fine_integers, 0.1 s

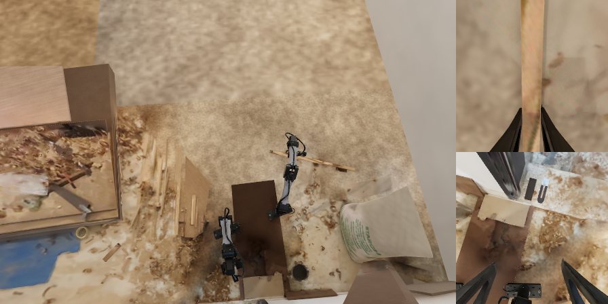R 277 -277 318, 49 1 -87, -1 -100 -1, 92. L -397 519 15, 18 23 -96, 84 -54 3, 24. Camera 186 -283 2440, -31 11 -94, 33 94 0
27656,-27682,31764,-30291,139,-8004,9180,-39728,51944,1502,-26270,-14486,-4167,2450

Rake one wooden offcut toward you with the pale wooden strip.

27658,-27683,31775,-30289,142,-8010,9180,-38726,51273,2287,-26767,-13051,-4670,0
